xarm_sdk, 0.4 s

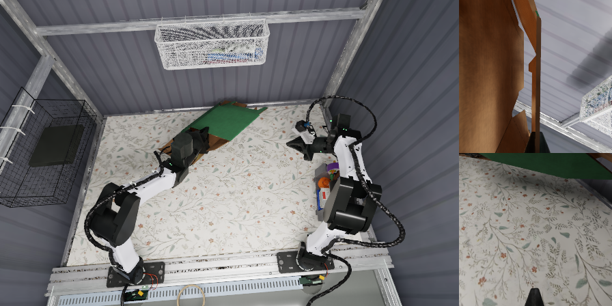R 384 -287 195, 40 77 -50, 88 -47 0, 0. L 481 24 194, 87 -45 -21, 35 26 90, 2. Camera -87 -37 962, 51 -2 -86, -7 -100 -1
right.set_servo_cartesian([383.6, -286.7, 194.6, -179.5, -60.2, 61.7])
right.set_gripper_position(0)
left.set_servo_cartesian([480.6, 23.5, 193.7, 103.2, 22.7, 67.7])
left.set_gripper_position(23)

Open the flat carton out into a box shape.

right.set_servo_cartesian([390.7, -278.6, 191.7, -180.5, -59.9, 63.8])
left.set_servo_cartesian([490.8, 41.0, 232.6, 111.3, 35.2, 53.5])
left.set_gripper_position(0)
